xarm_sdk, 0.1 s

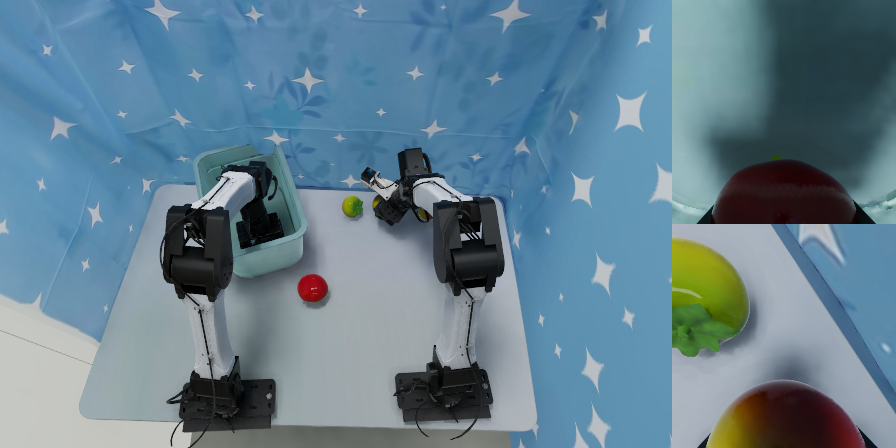R 463 -154 39, 39 28 -87, 76 -64 13, 62. L 352 167 37, -16 -3 -99, 25 -97 -1, 62. Camera -121 -13 915, 52 0 -85, -4 -100 -2
right.set_servo_cartesian([463.0, -153.7, 38.7, 171.2, -27.8, 54.2])
right.set_gripper_position(559)
left.set_servo_cartesian([351.6, 167.1, 36.7, -179.3, 9.2, 14.8])
left.set_gripper_position(560)

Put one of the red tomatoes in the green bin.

right.set_servo_cartesian([472.0, -151.6, 33.6, 171.0, -29.1, 54.3])
right.set_gripper_position(501)
left.set_servo_cartesian([350.3, 164.7, 30.0, -179.9, 9.6, 15.8])
left.set_gripper_position(510)
